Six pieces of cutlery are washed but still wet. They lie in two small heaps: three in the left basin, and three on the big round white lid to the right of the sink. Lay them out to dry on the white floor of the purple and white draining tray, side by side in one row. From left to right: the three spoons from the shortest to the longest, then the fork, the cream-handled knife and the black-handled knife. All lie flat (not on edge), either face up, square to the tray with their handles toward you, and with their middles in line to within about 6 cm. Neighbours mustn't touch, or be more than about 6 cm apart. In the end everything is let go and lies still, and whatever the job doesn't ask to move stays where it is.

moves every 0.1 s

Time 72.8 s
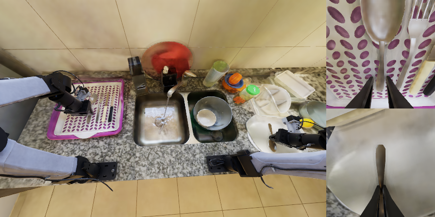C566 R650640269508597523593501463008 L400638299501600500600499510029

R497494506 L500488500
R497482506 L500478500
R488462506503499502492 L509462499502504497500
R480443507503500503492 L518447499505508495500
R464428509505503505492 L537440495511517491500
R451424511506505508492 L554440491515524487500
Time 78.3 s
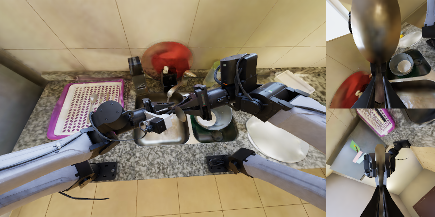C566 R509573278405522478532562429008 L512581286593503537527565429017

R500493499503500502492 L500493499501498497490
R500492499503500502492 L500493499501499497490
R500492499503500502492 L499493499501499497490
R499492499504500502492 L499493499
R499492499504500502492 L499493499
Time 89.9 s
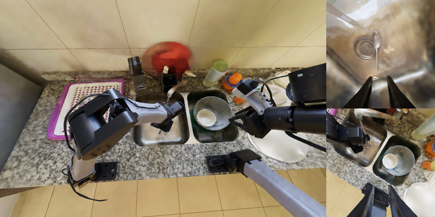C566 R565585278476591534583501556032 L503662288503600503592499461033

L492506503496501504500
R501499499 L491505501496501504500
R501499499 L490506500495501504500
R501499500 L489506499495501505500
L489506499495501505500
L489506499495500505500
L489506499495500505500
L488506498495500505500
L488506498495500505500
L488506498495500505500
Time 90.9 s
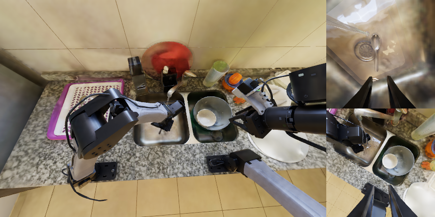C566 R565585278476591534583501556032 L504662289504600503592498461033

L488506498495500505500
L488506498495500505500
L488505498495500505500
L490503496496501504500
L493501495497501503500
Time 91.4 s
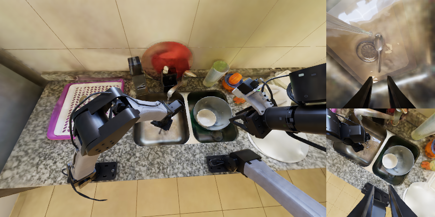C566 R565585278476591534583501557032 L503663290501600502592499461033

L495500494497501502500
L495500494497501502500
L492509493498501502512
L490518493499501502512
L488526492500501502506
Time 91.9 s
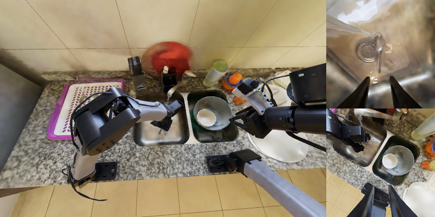C566 R565585278476591534583501557032 L502665290501600502592499461044

L487532491
L490530494
L494526497
L497521499
L496518498
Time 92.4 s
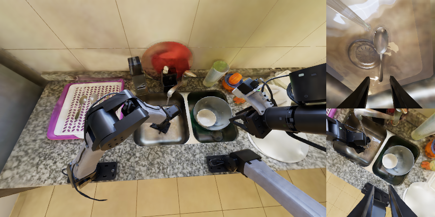C566 R565585278476591534583501557032 L500675289501600501592500461044

L495516497
L494515497
L494513496
L494513496
L494510496
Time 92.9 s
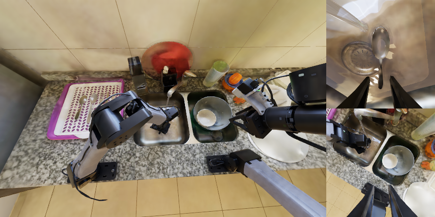C566 R565585278476591534583501557032 L501678289501600502592500460044

L494507496
L493507496
L493507496
L493507496
L493507496
L493507496
L493507495
L493507496
L493507496
L493507496
L493507496
L493507496
L493507496500501502460
L493507496500501502460
L491507495500501503477
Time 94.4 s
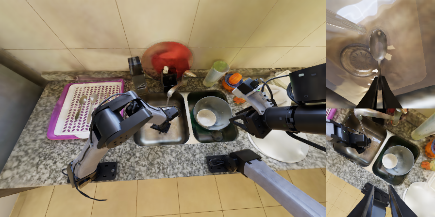C566 R565585278476591534583501557033 L502678289503600502592498460009

L490507494500501504491
L490507495500501504491
L490507495500501504491
L490494494500501504491
L490482494500501504491
L483461491499498503491
L476440488498496502491
L468421486498492499491
L462415487498488496491
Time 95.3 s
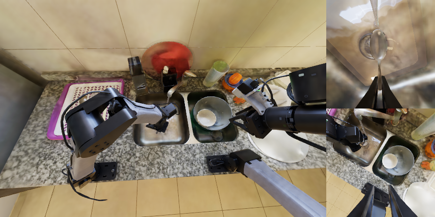C566 R565585278476591534582501557033 L496663288503600503593499463009

L450420483496486497491
L442428479493485498491
L437436479491485499491
L434440479490485499491
L429445481490487500491
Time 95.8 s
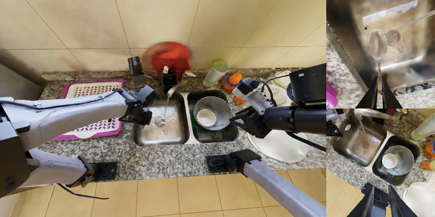C566 R565585278476591534583501557033 L475634289508600504598493483009

L426449480491489501491
L424455482491492501491
L423460483491494501491
L423465487492496501491
L426465492495498500491
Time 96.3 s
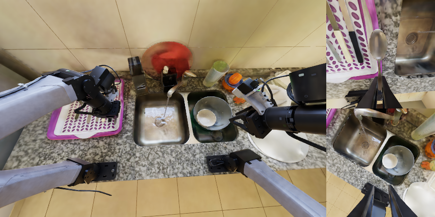C566 R565585278476591534583501557033 L446620289505600500600495502009

L428468498498500500491
L428471500499501500491
L427478502500503501491
L427485505500504501491
L426495506499505502491
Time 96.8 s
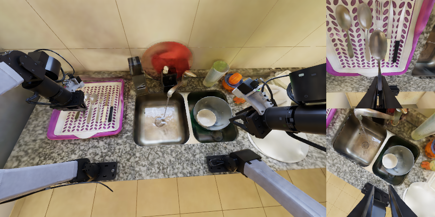C566 R565585278476591534583501557033 L409611295504600502599496514009

L427500508499505502491
L427505510501505502491
L427509514502505502491
L436517514503505503491
L445523515505505503491
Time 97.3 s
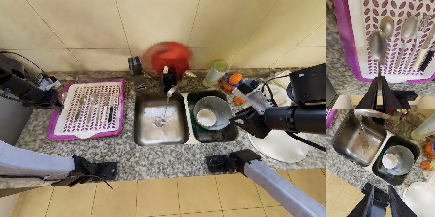C566 R565585278476591534582501557033 L381615298503600501599497516009

L468525512505506503491
L484524510504505503491
L495514509504504502491
L500510504502503501491
L502507502
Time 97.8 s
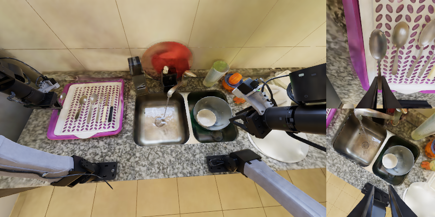C566 R565585278476591534582501557033 L372622301499600505599500512010

L504506500
L505506499
L505506498
L505506497
L505506497
L506506497
L506506497
L506506497
L505505498
L505505498
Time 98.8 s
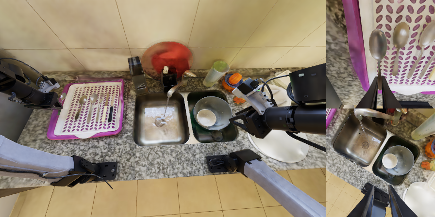C566 R565585278476591534583501557033 L372623301499600505599500512010

L505504498
L504504499
L504504499
L504503499
L504503499
L504503499
L504503499
L504503499
L503502499
L502501500
hold
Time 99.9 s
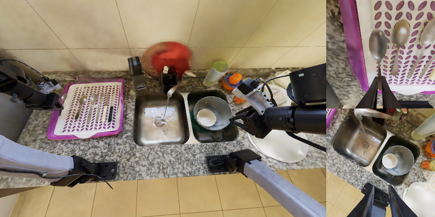C566 R565585278476591534583501557033 L372624300500600504599500511010

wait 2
L502508502501502499491
L503516504501504498491
L504522505502505498491
L504525507502505498491
L503523508503504498491
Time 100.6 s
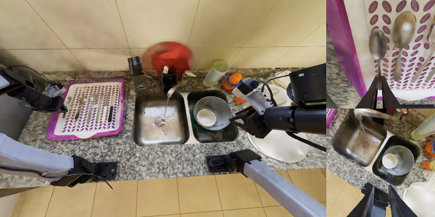C566 R565585278476591534583501557033 L373631299501600503600499508010

L502520509503503499491
L502516509503502499491
L503513508503502499491
L503510507503501499491
L503509506503501499491
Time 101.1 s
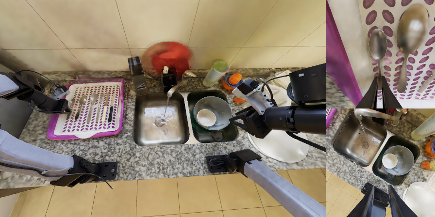C566 R565585278476591534583501557033 L373637300500600504600500506010

L504506506
L504504506
L504502505
L504501504
L505501504
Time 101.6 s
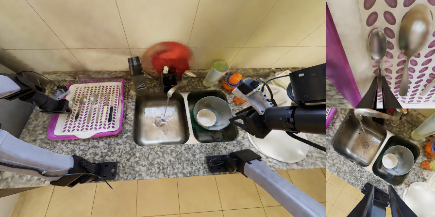C566 R565585278476591534583501557033 L372638301499600505600500506010

L505501503
L505501503
L505501503
L505501503
L505501503
L505501503
L504501502
L502501501
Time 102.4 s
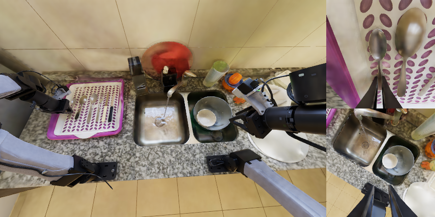C566 R565585278476591534583501557033 L373638301501600506600499506010

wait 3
L499501500
L498500499
L497500499
L497500499
L498500499
hold
L498500499500500500514
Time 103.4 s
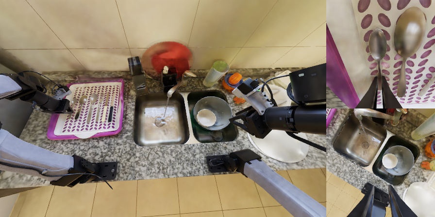C566 R565585278476591534583501557033 L373638301502600506600498505010

L498500500500500500513
L498500499500499500511
L498499499
L498499499
L498499500
L497486501501499500500
L496473503502499501500
L498453502503499502500
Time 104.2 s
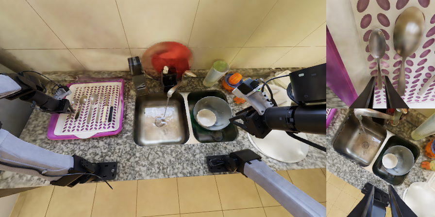C566 R565585278476591534583501557033 L374638301502600505600498504021

L500435502505499503500
L511420496509497504508
L522412490512496504508
L531422485512495503520
L536436483511495501516
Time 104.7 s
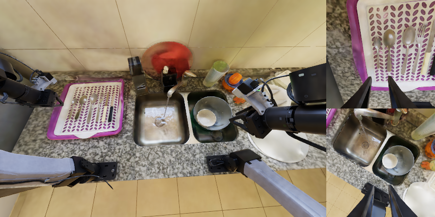C566 R565585278476591534583501557033 L376614301496599517600503505036

L533458482508494499524
L529472481505494497516
L519483486503494498508
L511487491502495499500
L509496489499496498500
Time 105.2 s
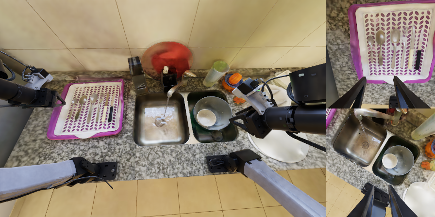C566 R565585278476591534583501557033 L385605298496597523600502507059

L508502486496496497500
L508501487496497497500
L506497490498497498500
L504495493499497499500
L503495494500497499500
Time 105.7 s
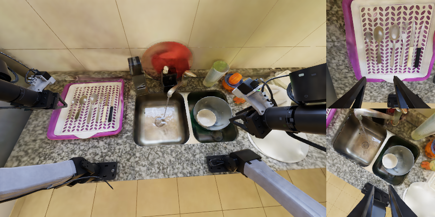C566 R565585278476591534583501557033 L387607296498598520600500508059

L503495495500497499500
L503495495500497499500
L503495495500497499500
L503495495500497499500
L503495494500497499500
L503495495
L502495496
L501495497
L501494497
L501494497
L501494497
L500494498
L500494498
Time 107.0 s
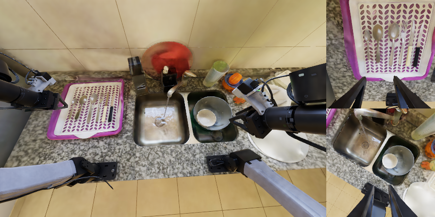C566 R565585278476591534583501557033 L387607295500598519600499509059

L501494498
L501494499
L500494499
L500495499
L500495499
L500495499
L500495499
L500495499
L500495499
L500497499
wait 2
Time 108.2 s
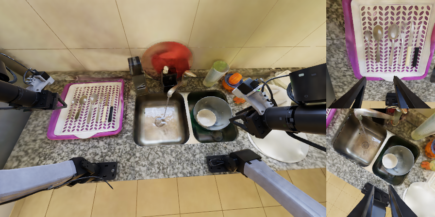C566 R565585278476591534583501557033 L388605295499598520600499510059

hold
hold
hold
hold
hold
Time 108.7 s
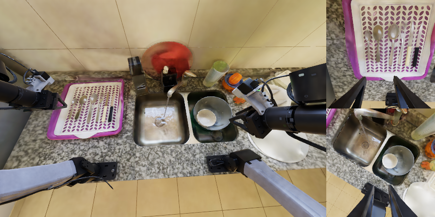C566 R565585278476591534583501557033 L388605295499598520600499510059

done
